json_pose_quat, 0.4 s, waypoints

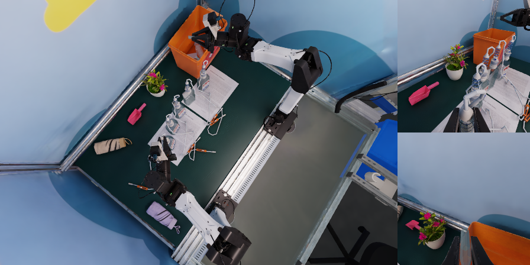R 545 -247 308, 87 49 -6, 49 -87 -3, 11. L 391 182 243, 67 -72 -17, -73 -68 7, 17. Camera 211 167 941, 11 -14 -98, -80 -60 0
{"right": {"position": [0.545, -0.247, 0.308], "rotation": [0.185, -0.707, -0.177, -0.659], "gripper": 0.011}, "left": {"position": [0.391, 0.182, 0.243], "rotation": [0.278, 0.711, -0.283, 0.580], "gripper": 0.017}}

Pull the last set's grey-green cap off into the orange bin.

{"right": {"position": [0.571, -0.283, 0.295], "rotation": [0.174, -0.705, -0.180, -0.664], "gripper": 0.004}, "left": {"position": [0.395, 0.181, 0.258], "rotation": [0.266, 0.690, -0.293, 0.606], "gripper": 0.000}}
